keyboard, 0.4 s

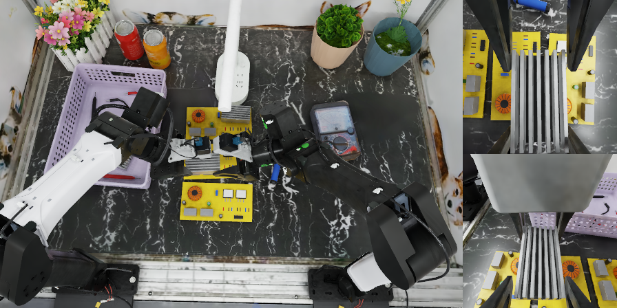R -18 762 262, -89 44 -7, -8 0 100, 51. L -89 764 260, 52 86 1, 5 -1 -100, 44. Camera 895, 2 94 35, 100 -2 0

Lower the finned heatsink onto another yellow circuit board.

R> w1 x13 L> s1 x42
